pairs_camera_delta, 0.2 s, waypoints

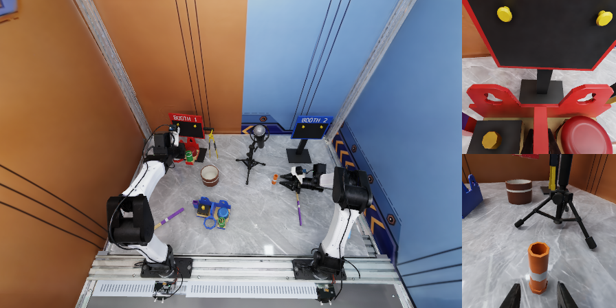R 266 134 979, -94 -9 32, 28 -75 60, 34. L -245 -36 919, 11 -27 96, 99 8 -9, 10. Camera 892, -1 -63 -78

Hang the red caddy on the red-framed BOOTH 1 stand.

R: rotation rx=+0.1 ry=-0.1 rz=+0.0 grip=+1 | L: position x=+4 y=-36 z=-16 rotation rx=+6.1 ry=+0.5 rz=+1.9 grip=-10
